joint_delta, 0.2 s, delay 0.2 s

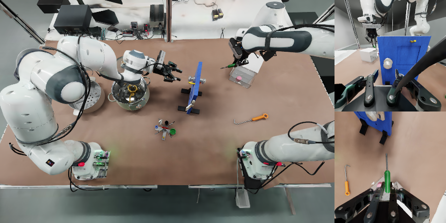R joints 2 4 9 -124 -1 128 -92, 537 -417 224, -1 0 -100, 96 28 -1, 17. L joints -37 34 0 -104 -97 119 136, 463 -57 205, -20 -94 -28, -98 21 0, 56. Camera -51 22 935, 35 1 -94, 0 -100 -1

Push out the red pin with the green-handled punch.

R468476463443510537640483 L500500500500500500500501
